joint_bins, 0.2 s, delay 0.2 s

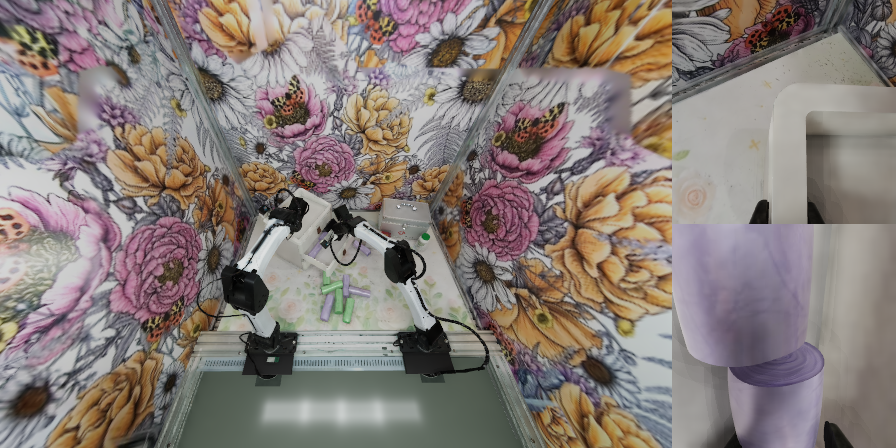R joints 35 140 125 -34 -18 -109, 484 97 113, 33 60 -73, 36 63 69, 42. L joints -17 98 97 -69 -44 -71, 388 308 261, 44 59 -68, 85 -51 11, 17. Camera -128 55 901, 65 -1 -76, -1 -100 1

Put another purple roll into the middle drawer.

126 117 121 125 127 127 116 128 128 128 128 128 128 8
